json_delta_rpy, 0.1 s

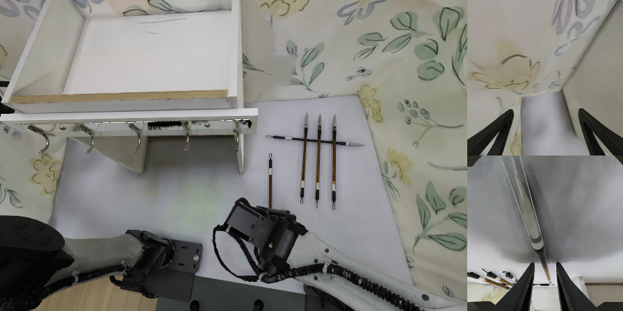R 131 -36 17, 32 0 -95, 1 100 0, 33. L 272 510 314, 83 0 -55, 0 -100 0, 94. Camera 89 13 614, 31 12 -94, 15 -99 -7

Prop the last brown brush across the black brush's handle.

{"right": {"position": {"x": -0.3, "y": -0.1, "z": 0.5}, "grip": 0.36}}
